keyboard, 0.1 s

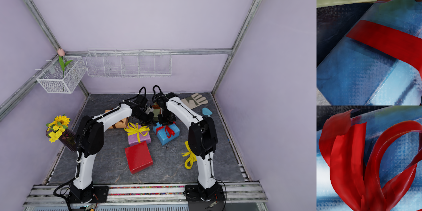R 49 689 404, 1 100 -2, 98 0 22, 16. L -26 706 420, 65 76 -7, 75 -65 -7, 0. Camera 791, 0 77 64, 100 1 0

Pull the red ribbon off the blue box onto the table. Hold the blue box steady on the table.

R> r8 i1 x5
